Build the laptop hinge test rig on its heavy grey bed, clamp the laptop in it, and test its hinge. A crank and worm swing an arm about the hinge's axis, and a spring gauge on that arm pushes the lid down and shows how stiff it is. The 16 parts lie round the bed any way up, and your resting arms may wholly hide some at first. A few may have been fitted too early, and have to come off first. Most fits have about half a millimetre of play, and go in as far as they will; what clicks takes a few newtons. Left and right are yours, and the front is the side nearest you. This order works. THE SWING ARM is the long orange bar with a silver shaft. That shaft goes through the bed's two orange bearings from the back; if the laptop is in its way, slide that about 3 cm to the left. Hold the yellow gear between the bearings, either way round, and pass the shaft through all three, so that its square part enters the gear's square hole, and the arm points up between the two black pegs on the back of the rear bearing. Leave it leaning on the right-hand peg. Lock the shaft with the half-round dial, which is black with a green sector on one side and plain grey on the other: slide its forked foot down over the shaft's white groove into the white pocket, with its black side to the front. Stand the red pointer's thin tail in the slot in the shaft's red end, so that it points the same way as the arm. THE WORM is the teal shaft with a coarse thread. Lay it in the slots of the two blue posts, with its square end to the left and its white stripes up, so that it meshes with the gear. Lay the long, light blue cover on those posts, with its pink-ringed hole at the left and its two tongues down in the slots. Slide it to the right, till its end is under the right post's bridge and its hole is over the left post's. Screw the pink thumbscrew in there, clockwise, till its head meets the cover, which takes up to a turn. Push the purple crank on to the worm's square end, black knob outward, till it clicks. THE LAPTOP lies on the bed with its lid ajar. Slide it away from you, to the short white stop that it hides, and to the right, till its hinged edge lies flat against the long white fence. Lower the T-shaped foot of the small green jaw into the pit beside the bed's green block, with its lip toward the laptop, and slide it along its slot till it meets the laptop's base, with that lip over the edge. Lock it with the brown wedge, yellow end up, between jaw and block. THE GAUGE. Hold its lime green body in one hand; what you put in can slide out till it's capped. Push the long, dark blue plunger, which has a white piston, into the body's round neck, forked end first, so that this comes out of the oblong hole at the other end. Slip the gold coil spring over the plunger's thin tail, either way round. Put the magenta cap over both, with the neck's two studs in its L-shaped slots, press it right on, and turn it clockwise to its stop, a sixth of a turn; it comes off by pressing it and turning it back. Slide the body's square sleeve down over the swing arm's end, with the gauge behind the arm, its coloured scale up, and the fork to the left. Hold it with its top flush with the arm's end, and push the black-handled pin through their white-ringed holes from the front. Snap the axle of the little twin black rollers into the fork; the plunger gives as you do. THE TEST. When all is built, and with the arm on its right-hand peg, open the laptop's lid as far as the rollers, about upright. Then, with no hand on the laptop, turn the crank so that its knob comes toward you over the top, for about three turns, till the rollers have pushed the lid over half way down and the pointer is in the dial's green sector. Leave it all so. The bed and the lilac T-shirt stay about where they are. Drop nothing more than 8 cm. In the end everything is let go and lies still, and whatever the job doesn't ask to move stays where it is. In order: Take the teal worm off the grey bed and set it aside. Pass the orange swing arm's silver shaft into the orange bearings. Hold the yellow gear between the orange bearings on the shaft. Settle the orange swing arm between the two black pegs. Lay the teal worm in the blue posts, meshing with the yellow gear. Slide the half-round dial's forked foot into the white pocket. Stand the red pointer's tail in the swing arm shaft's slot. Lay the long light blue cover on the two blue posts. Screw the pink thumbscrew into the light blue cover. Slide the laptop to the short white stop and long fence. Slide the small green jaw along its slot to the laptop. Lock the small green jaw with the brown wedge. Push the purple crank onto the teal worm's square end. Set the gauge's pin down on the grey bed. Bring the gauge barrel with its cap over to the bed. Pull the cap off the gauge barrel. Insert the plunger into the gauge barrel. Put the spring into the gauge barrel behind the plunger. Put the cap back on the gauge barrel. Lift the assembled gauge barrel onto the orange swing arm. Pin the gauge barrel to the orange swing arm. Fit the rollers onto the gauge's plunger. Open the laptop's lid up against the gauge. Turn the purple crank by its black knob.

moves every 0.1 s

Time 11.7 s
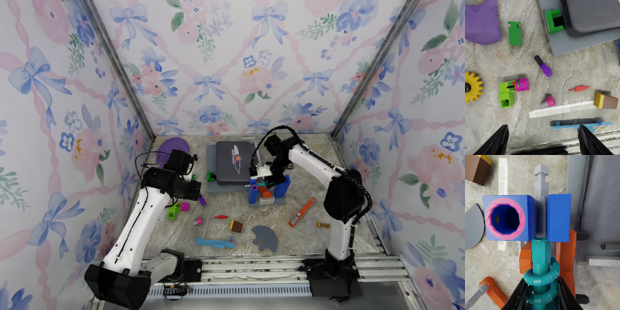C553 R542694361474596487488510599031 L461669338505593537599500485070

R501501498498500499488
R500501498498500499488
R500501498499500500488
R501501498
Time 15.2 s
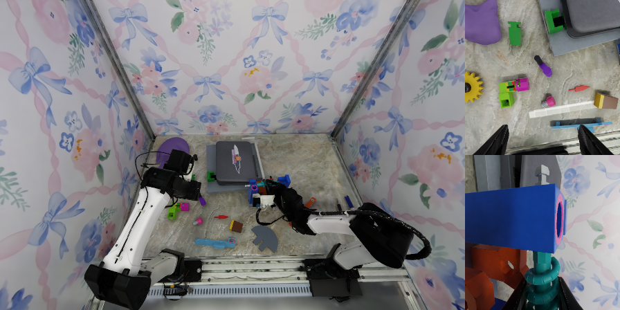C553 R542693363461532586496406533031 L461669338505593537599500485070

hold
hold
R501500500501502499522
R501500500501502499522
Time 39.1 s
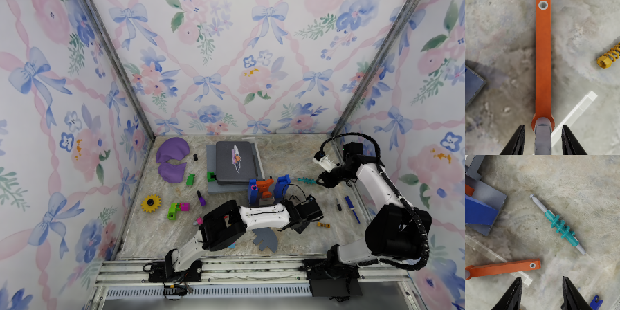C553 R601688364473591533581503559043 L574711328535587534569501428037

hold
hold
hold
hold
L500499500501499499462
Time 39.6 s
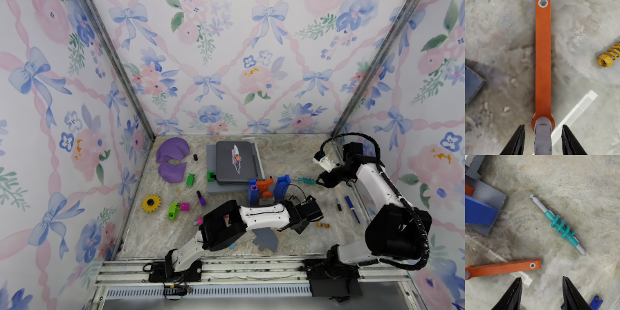C553 R601688364473591533581503559043 L574712328535587534569501427026

L500499501501499499462
L500499501501499500485
L499499500500499500487
L499499500501499500487
L499499500501499500487
hold
L499499502
L499499502
L499499502
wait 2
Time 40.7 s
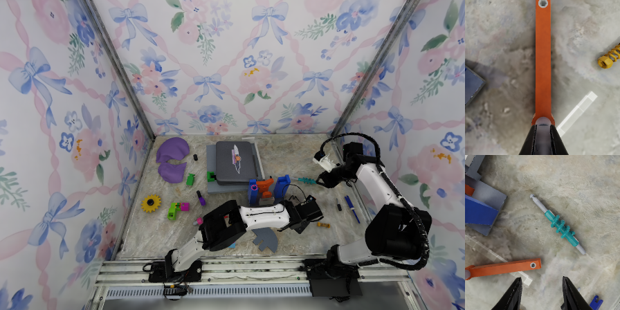C553 R601688364473591533581503559043 L574712328535587534569501428014

hold
hold
hold
hold
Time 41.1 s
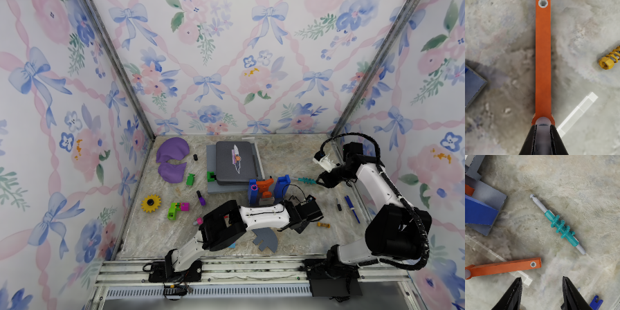C553 R601688364473591533581503559043 L574712329535587535570501428014

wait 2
R494499496497505505507 L499490499
R488498492494511510507 L499481499
R480497486489521519500 L486469501505507499490
R473495481484528526500 L474456502510514497490
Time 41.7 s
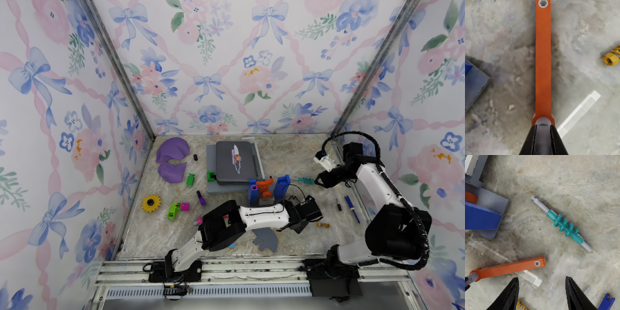C553 R600688363470590532587512548049 L570711328533588535568504427014

R468493476479534531500 L457449502516521495490
R464492472476537533500 L453443506522525492490
R462490469473538534500 L454442510526526489490
R461490467471538534500 L457445511528526489490
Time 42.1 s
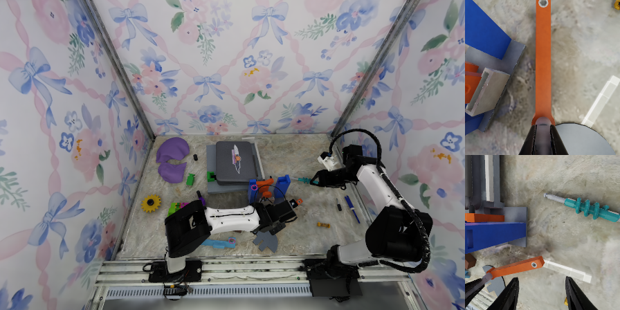C553 R592686358456586527590543510049 L546703326537584540551518416014

R459490467468536534500 L461449511528524490490
R459490467466535533500 L462452510528522491490
R460490468464534532500 L471455509526518492490
R460490467462533531500 L478458508523515492490
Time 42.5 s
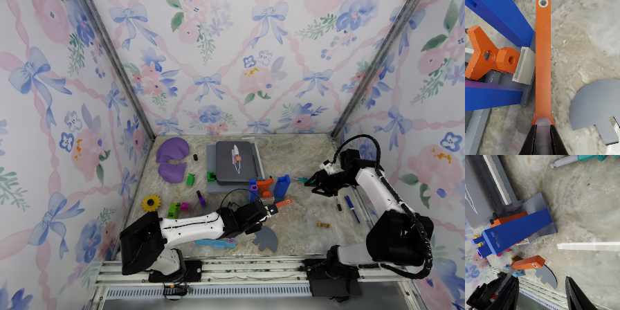C553 R583684352442579520571561465049 L528696327545574550535536414014

R462489468462530529500 L491463508518512492490
R464490469462527527500 L497469507514509492490
R468490472466523523500 L506473506510507492490
R472491475470519520500 L511476504507505492490
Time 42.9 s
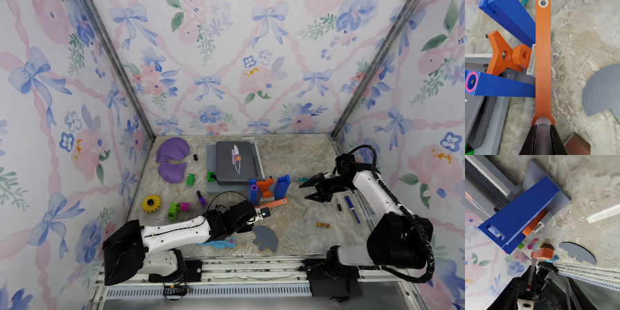C553 R576683346430570513544556430049 L522693328548569553529545415014

R477492479477513516500 L514477504506504491490
R482493482482509512500 L514477504505503491490
R486495484488505509500 L514477504504503491490
R489496486492502507500 L514477503504502490490
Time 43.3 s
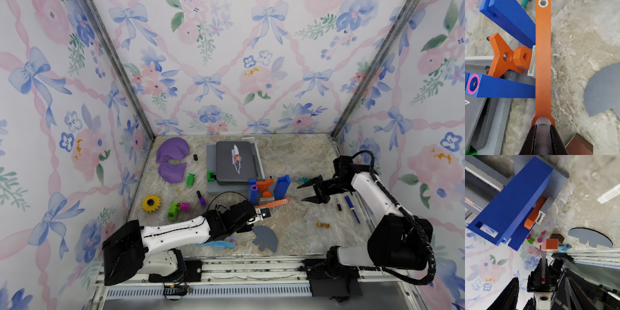C553 R572682344426566511531549419049 L523692328549568554527547416014

R491496487494501505500 L513478503503502491490
R492496488496500504500 L512481502503502492490
R492497488496499504500 L509487501501502495490
R492497488497499504500 L506492501500501497490
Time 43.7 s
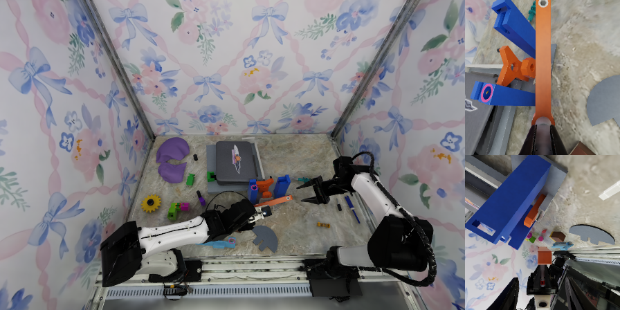C553 R572681343425565510530548417049 L525688329554564555529547417014

R494498490497499503500 L504495500
R496498493498499502500 L502497500
R498499497
hold
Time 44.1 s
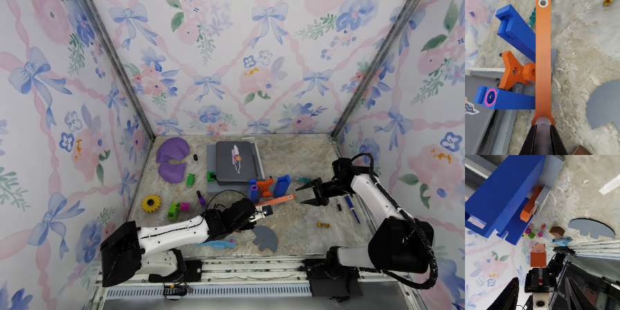C553 R570681341423564508529546416049 L526687329555563555530547417014

L499502500
L499502500
L499502500
L499502500
L499502500
L499503499
L499503500
L499503500
L499503500
L499502500
L499502500
L499502500
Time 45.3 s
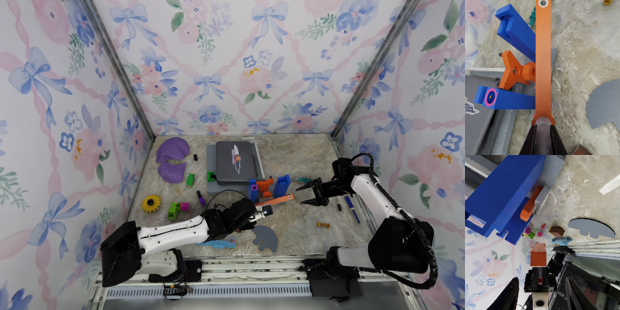C553 R570681341423563508530547417049 L526687329555563555529547417014

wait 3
R498503501
R495505502500501501500
R490510504501501502500
R487513507501501503500
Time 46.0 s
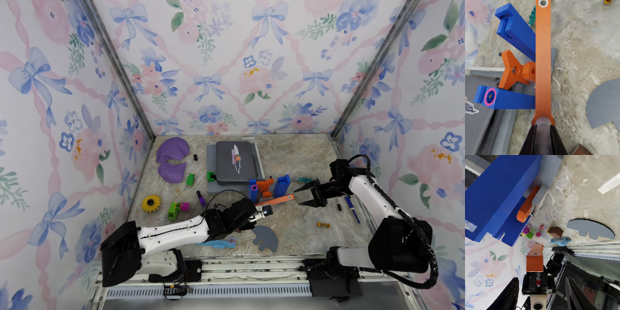C553 R569683340423563507530546417049 L526687329555563555529547417014

R490508508502502503500
R491506511503502503500
R491505511503502503500
R490506510502502503500
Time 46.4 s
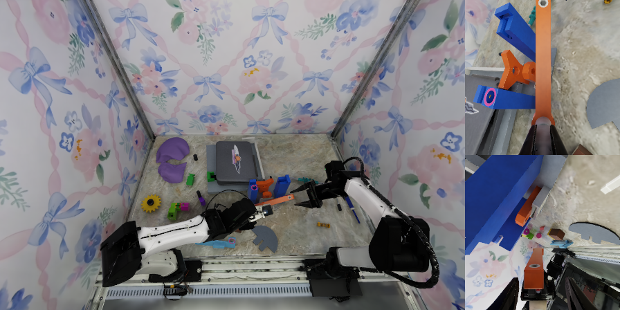C553 R566686341422562507530547417049 L526687329555563555529547417014

R492505508501502503500
R493504509501502503500
R494504508501502503500
R493504508501502503500
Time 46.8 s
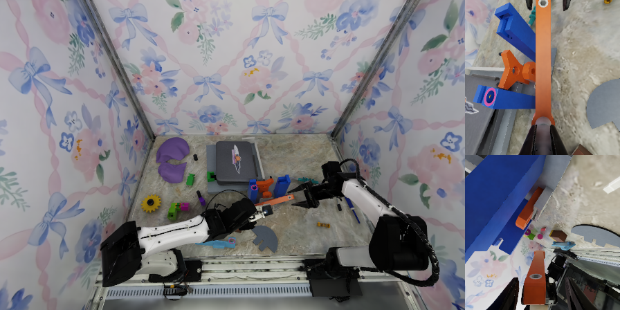C553 R564688342421561508529548417049 L526687329555563555529547417014

R494503506501502502500
R495502507501502502500
R495502507501502502500
R496501506
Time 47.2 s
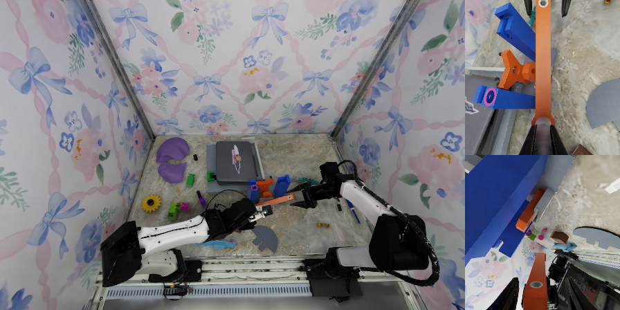C553 R562690342421560509528549417049 L526687329555563555530547417014

R497500505
R498499504
R499499504
R499499503
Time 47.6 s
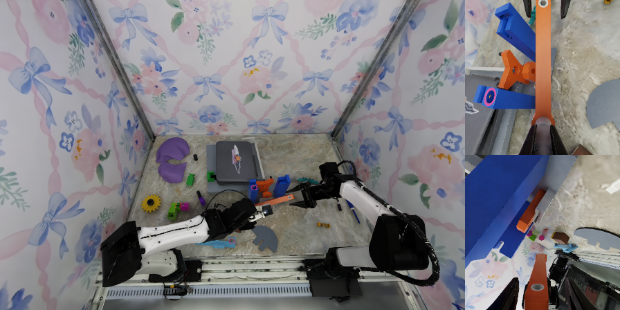C553 R562690343421560509528549417049 L526687329555563555530547417014

R499499503
R499499503
R499500502
hold
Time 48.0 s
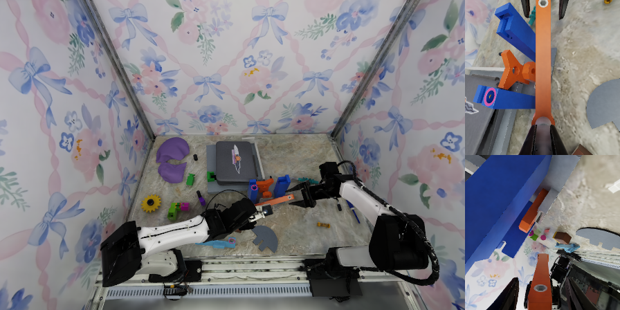C553 R562690344420559510526549417049 L526687329555563555530547417014

hold
hold
R500500500500499500460
R500500500500499500460
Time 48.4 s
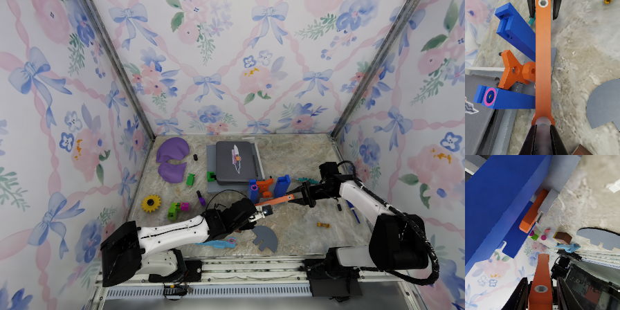C553 R562690344420559510526549417025 L526687329555563555529547417014

R500500499500499500478
R500499499501500500490
R500498500501500500489
R500498500501500500489
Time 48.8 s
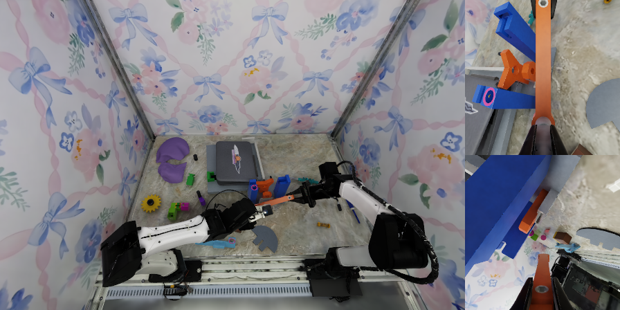C553 R562690344420559510526549417020 L526687329555563555529547417014

R500498500
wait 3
L500500500501500499514
L500500500501500499514
L500500500501500500512
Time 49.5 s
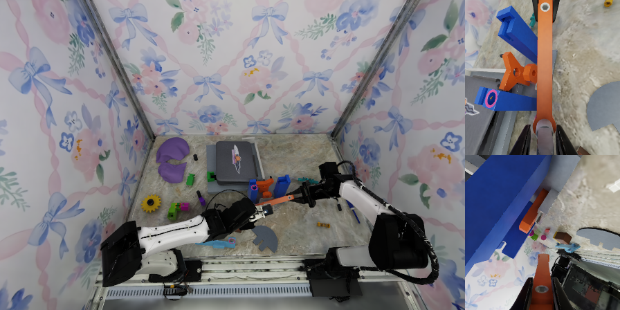C553 R562690344420559510526549417020 L526687329556562555530547417026

L498502499
L497504498
L497504498
L497504498
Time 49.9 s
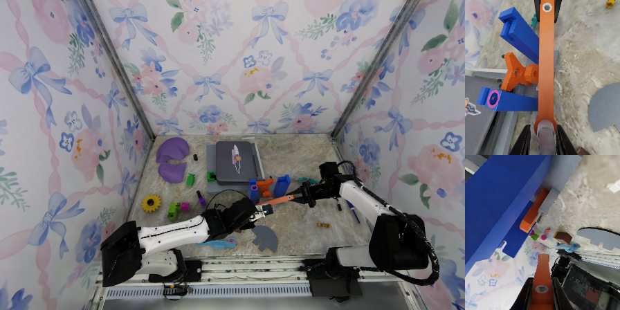C553 R562689344420559510526550417020 L526686329555562556531547417026

L497504498
L497504498
L498503499
L498503499
L499502499
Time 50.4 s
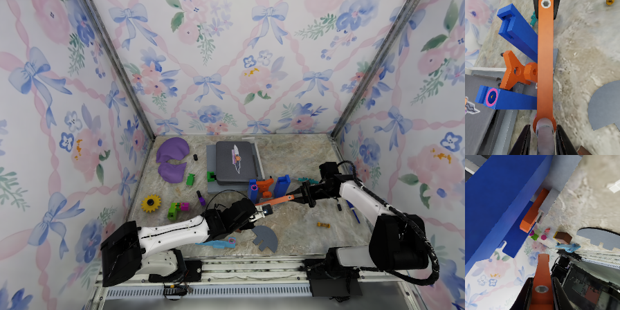C553 R562689344420559510526550417020 L526687329555562556530547417026

hold
hold
hold
hold
R502500500 L492494493499500501500
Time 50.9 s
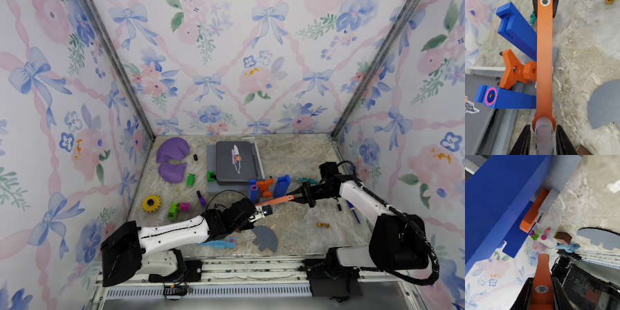C553 R562689344420559510526550417020 L525687329554563556530547417026

R504500501500501498490 L484489485499500502500
R506500502499501497490 L462490490499498510537
R508500503499502496490 L444496497499495517537
R509498504499502495490 L429510511497491526520
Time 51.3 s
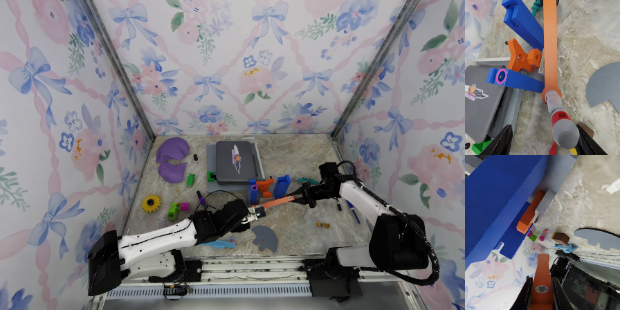C553 R562690343421561509528548417020 L515684327548567557528549418062

R510497506500502495490 L422518520496489532500
R511495507501503494490 L421520524494487534500
R512496507500503494490 L422519523492487533500
R512496507500503494490 L424518522489486532500
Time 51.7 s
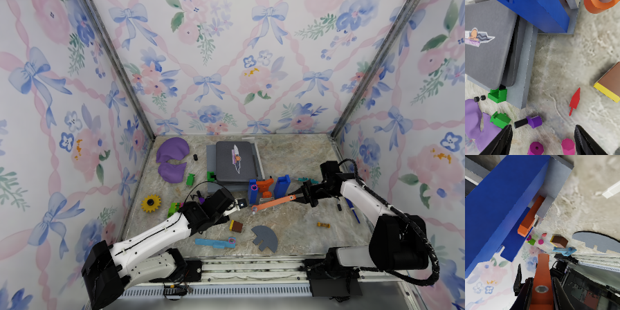C553 R564690344424564510529547417020 L490690335516580557528552419062

R512495508501503494490 L424520522485485531500
R513496507500503494490 L424520521481484530500
R513496507500502493490 L424519520479484528500
R517495508500503491490 L425518519476484524500
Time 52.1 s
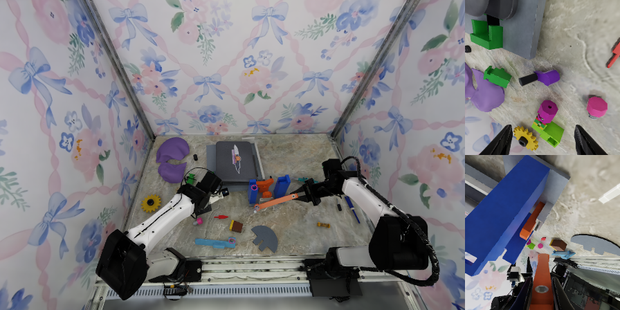C553 R567689345428568512530546417020 L465696343481589540533545417062

R520496509499503488490 L426518519474485521500
R525496511499503485490 L426517518471485518500
R529496512499502483490 L427518517469486515500
R529497511500501483490 L431517515468488511500
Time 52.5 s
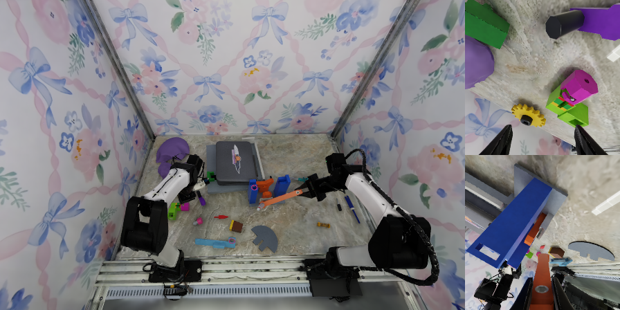C553 R572686349437576515535545418020 L441703352461592510546529416062

R527498509500500484490 L435516511467490508500
R523499507501498485490 L445513507470493505500
R521498507502497487490 L454511502473495502500
R519498507503497488490 L468508496478498501500
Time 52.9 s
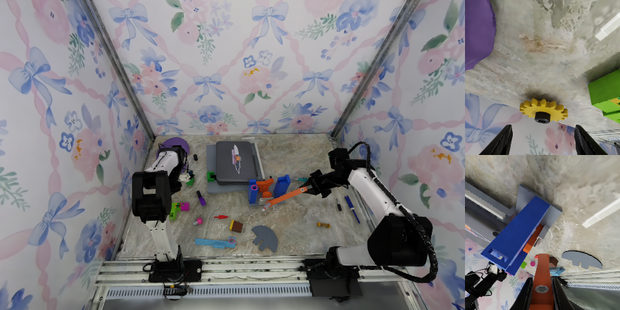C553 R577684351446583516542543420020 L423708360458590486555513417062

R518498508504497489490 L478506492481499500500
R516497508505496490490 L489503488485501500500
R516496508505496490490 L495502486487501499500
R514496508505496490490 L498501485489501499500
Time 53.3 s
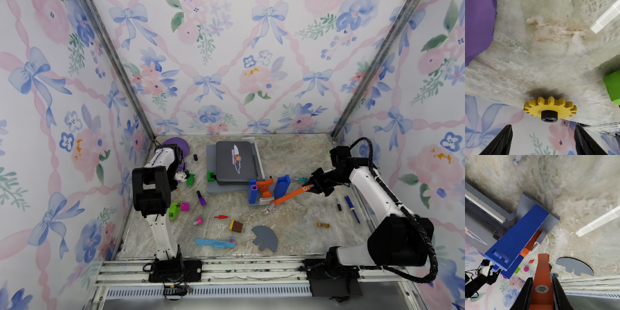C553 R580683352452586518550544425020 L419708361458589480555507417062

R513495508506495491490 L499501487490500500500
R512495507506495491490 L499502488491500500500
R512494507507495491490 L499502489491500500500
R512492508508494490490 L499503489492500500500
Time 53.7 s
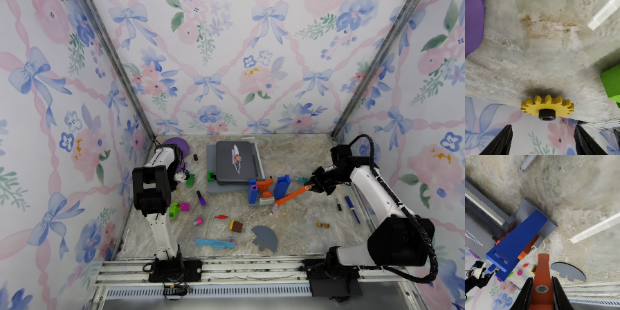C553 R581683353456588520557544431020 L419709360459588476555503416062

R513490509510493489490 L499501491494500500500
R514486511514491488490 L499500494497500500500
R514484512516489487490 L500499497
R515480515521485484490
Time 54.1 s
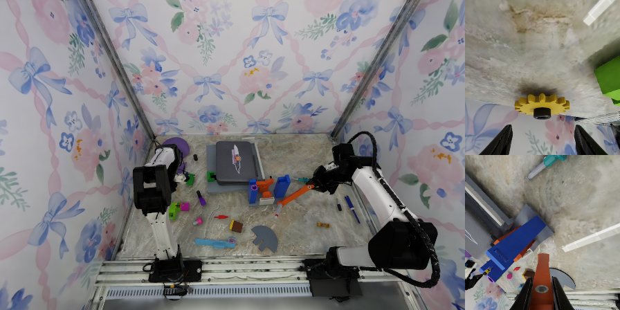C553 R584681353461589524567545441020 L419709358459587473555500416062

R516477518525482481490
R515476519526481480490
R514476519525482480490
R513480518522484482490
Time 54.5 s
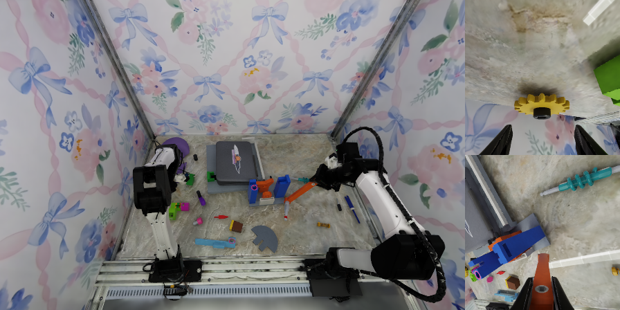C553 R586676355468588536582545465020 L419709358459587473555500416062

R512482517519487483490
R511485516517490485490
R510486515515492487490
R509488514513495489490
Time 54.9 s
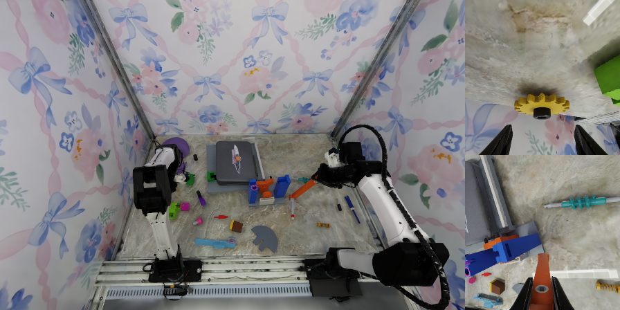C553 R588673357472586544590539481020 L419709358459587473555500416062

R508491513510497491490
R507494512508499493490
R507495511506500495490
R507495510506501496490
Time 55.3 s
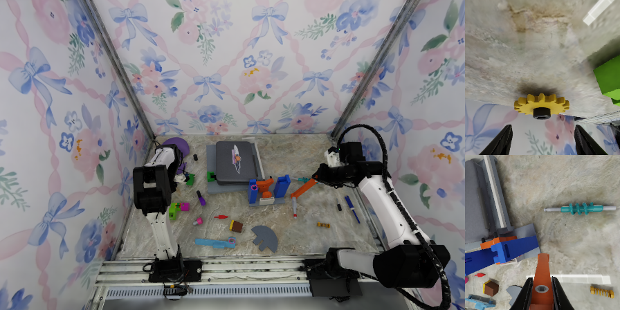C553 R588672357474585545592536486020 L419709357459587473555500416062

R506494510506502497490
R506494510506502497490
R506495509505502497490
R504496507503501498490
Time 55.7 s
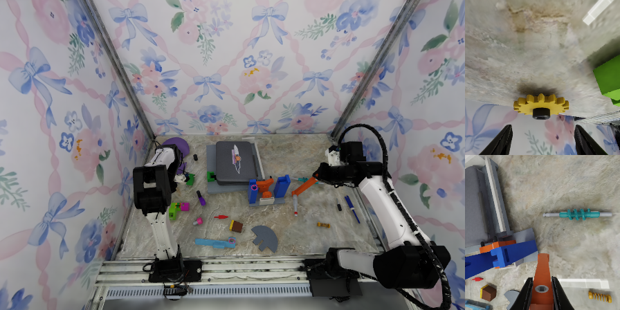C553 R589671359476584549593535486020 L419709357459587472555500416062

R503498504
R501499502
hold
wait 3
L498505500
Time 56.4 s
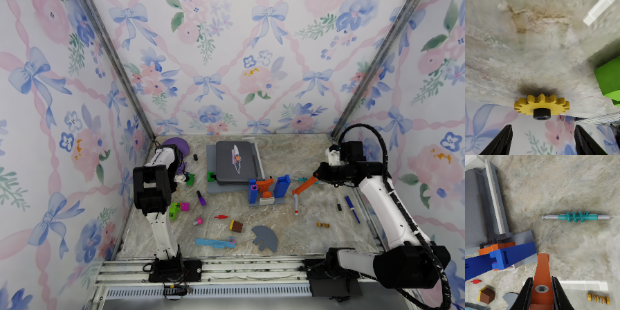C553 R589671360477584550593534486020 L419709358459587473555500416062

L496510499
L494517498
L492520498
L491520500
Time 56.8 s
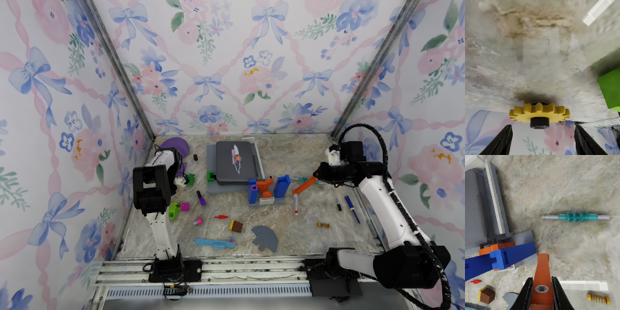C553 R589671360477584550593534487020 L418713356459587473555499416063

L493516502
L494515502
L495515501
L495516499
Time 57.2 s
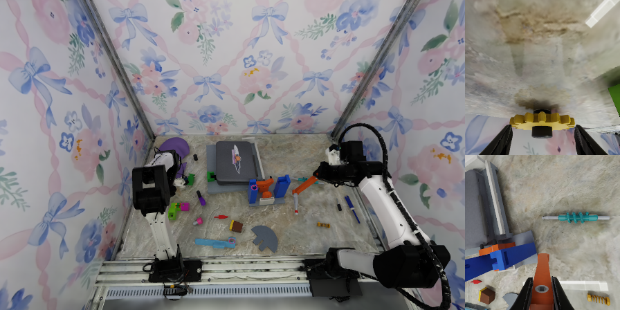C553 R589671360477584550593534487020 L417716356459588475555501416063

L494516499
L495515499
L495516498
L495516498
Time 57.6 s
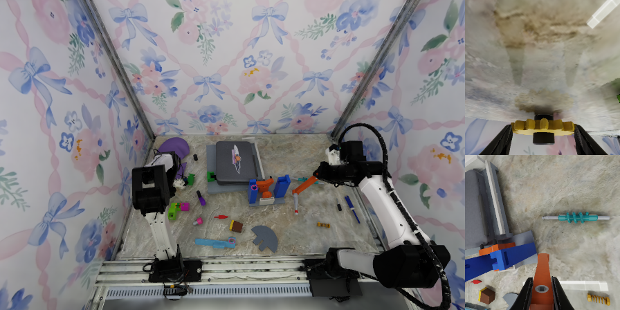C553 R589671360477584550593534487020 L416718356459588475555502416063

L496515498497499500500
L496512498497499500500
L497510498
L498509498
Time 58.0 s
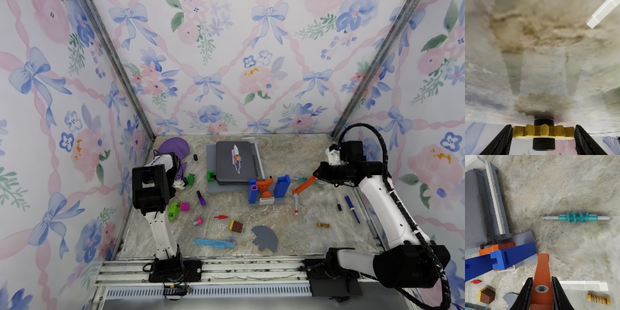C553 R589671360477584550593534487020 L415719356459588475555502417063

L498508498
L498508498
L498507499
L498504500
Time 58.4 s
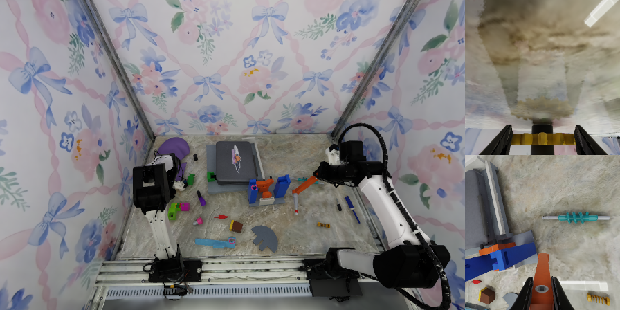C553 R589671360477584550593534487020 L415721355459587472555499417063

hold
L499499502
L500499502
L500499502
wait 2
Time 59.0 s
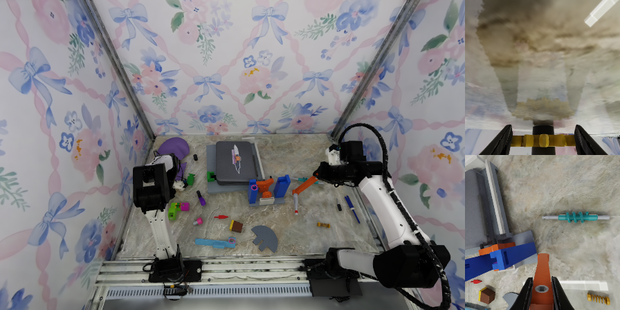C553 R589671360477584550593534486020 L415721356459587473555500417063

hold
hold
L500500500500500500463
L500500500500500500463
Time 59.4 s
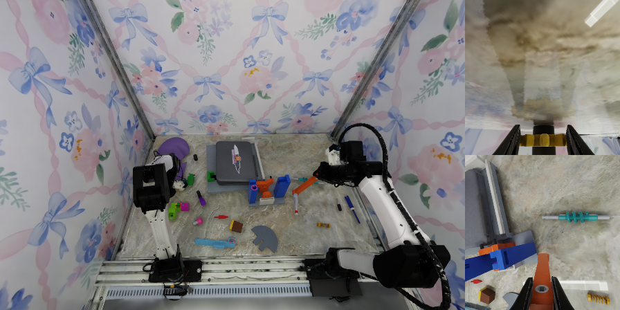C553 R589671360477584550593534486020 L415721356459587473555500417043

L500500500500500500480
L500500499500500500487
L500500499500500500487
L500500499500500500487
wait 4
R495497511504496497490 L501492498
R490494523507491493490 L501485497499500500490
